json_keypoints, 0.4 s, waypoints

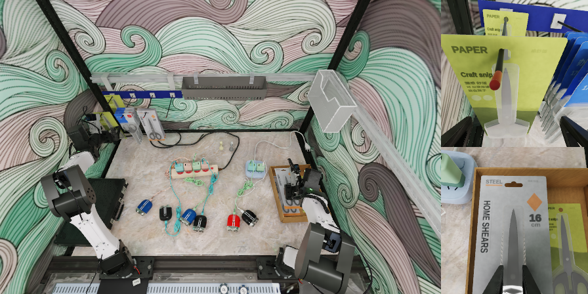R 304 -384 81, 58 1 -81, 4 -100 2, 19. L 565 496 223, 97 -7 -25, -5 -100 8, 95. Camera -108 -69 883, 64 1 -77, 0 -100 -1
{"right": {"points": [234.3, -385.2, 179.0, 303.3, -364.6, 81.1, 305.0, -404.0, 81.9]}, "left": {"points": [449.6, 503.8, 253.5, 562.8, 438.6, 228.0, 568.2, 553.3, 218.9]}}

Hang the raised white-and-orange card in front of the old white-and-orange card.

{"right": {"points": [227.8, -368.8, 235.4, 302.9, -351.8, 141.8, 307.8, -384.9, 145.8]}, "left": {"points": [384.1, 479.8, 287.0, 502.4, 420.2, 272.5, 502.5, 535.7, 262.2]}}
